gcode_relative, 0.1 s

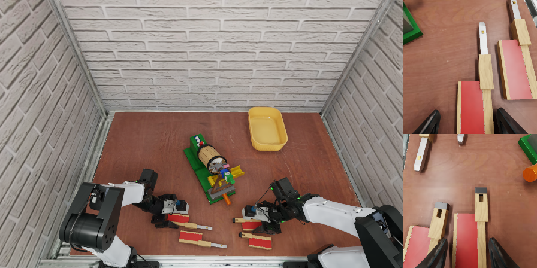R 161 -128 23, -1 60 -80, 100 0 -2, 52. L 188 158 16, -7 -66 -75, -99 14 -3, 65. Camera -131 70 901, 63 0 -77, 0 -100 0

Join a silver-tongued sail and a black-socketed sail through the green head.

T1 G91 G1 X0.0 Y0.0 Z0.0 A0.0 B0.0 C0.0 S54.2
T2 G91 G1 X0.0 Y0.0 Z0.0 A0.0 B0.0 C0.0 S64.5
